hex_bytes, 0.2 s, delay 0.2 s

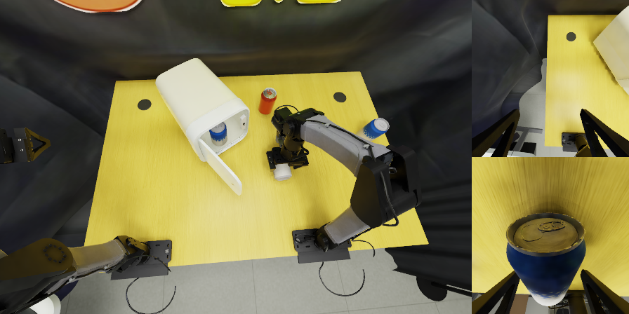R 196 669 214, 2 98 -21, 99 0 10, 89. L -481 406 180, -6 87 48, 100 2 9, 92. Camera 717, 3 94 35, 100 -3 0

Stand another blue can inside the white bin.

7FC80580080080080007D800800800800800800000
